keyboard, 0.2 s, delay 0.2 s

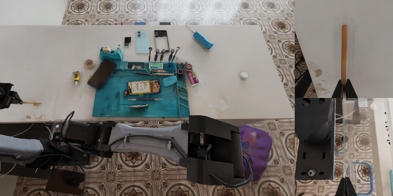R -236 551 27, -59 80 1, -1 -2 100, 2. L -562 561 182, -2 100 0, 1 0 100, 6. Camera 607, 1 94 34, 100 -1 0

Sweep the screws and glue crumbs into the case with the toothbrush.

R> d1 f1 x2 L> x6
